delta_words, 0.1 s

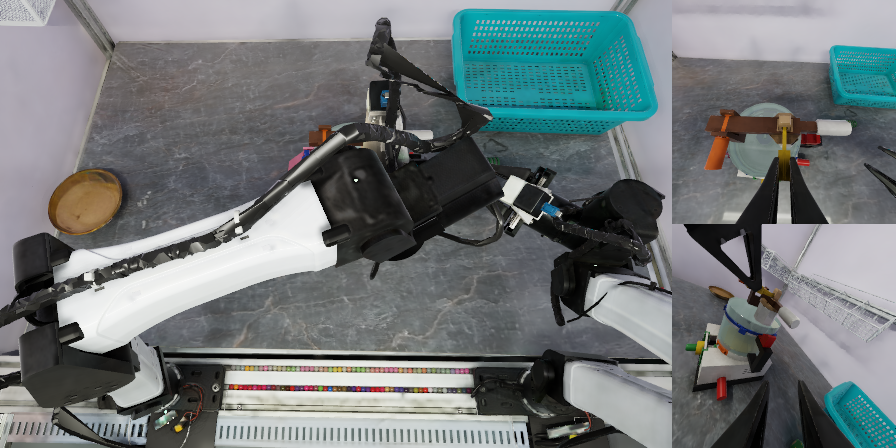R 189 510 285, -82 1 57, 48 -52 70, 29. L 42 452 275, 0 62 78, 100 -1 1, 12. Camera 693, -3 92 38, 100 3 0

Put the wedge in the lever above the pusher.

R right 0 close 1 L right 1 away 8 tipaway 0 close 5
